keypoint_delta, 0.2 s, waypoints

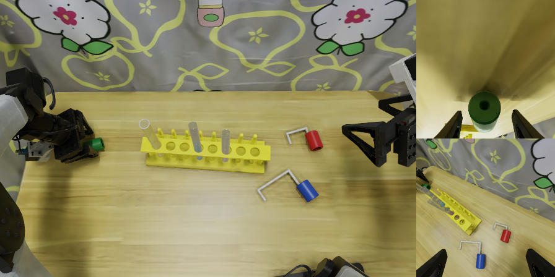R 262 441 224, -52 64 57, 81 16 56, 94. L -286 684 277, 32 94 12, -32 -2 95, 60. Camera 712, 0 92 39, 100 0 0

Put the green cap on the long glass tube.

R500500500496499498504501502 L502509500502501499504498491
